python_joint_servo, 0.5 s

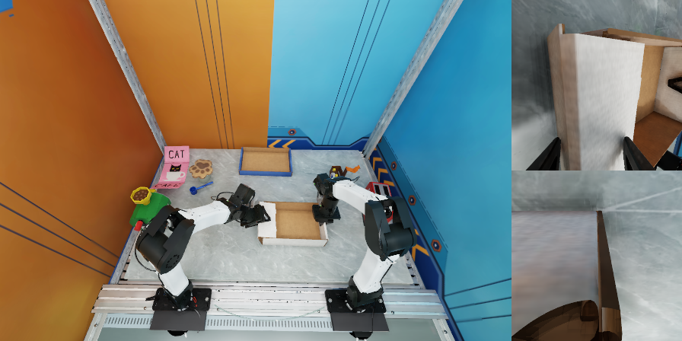R joints 13 105 68 -60 -1 15, 282 -236 38, -12 -1 -99, -2 -100 1, 8. L joints -35 99 55 -14 26 -45, 283 16 63, 15 -63 -77, -1 -77 63, 53. Camera -123 40 882, 64 1 -77, 1 -100 0
right.servo_j([0.226, 1.830, 1.190, -1.054, -0.016, 0.253])
right.gripper.move(0.008)
left.servo_j([-0.615, 1.720, 0.954, -0.243, 0.445, -0.792])
left.gripper.move(0.053)

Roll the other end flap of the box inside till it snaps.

right.gripper.move(0.000)
left.servo_j([-0.755, 1.846, 1.187, -0.574, 0.130, -0.806])
left.gripper.move(0.039)
